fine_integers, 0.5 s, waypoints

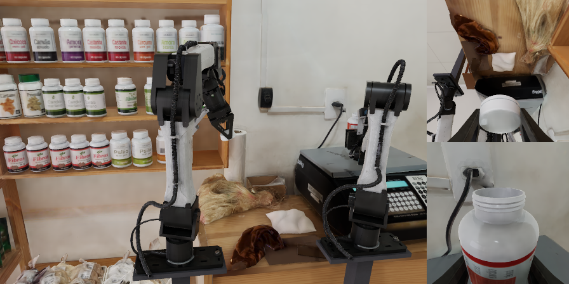R 408 -434 293, 96 -28 4, -29 -95 8, 61. L 257 79 353, 4 -37 -93, 100 1 4, 45. Camera -610 228 604, 95 -12 -30, -12 -99 0
40802,-43361,29331,19980,-2085,20570,6108,25701,7896,35308,19942,19917,-3429,4470

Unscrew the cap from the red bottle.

41712,-53846,26763,20667,-2491,20786,2060,25710,7891,35280,19948,19918,-3432,0
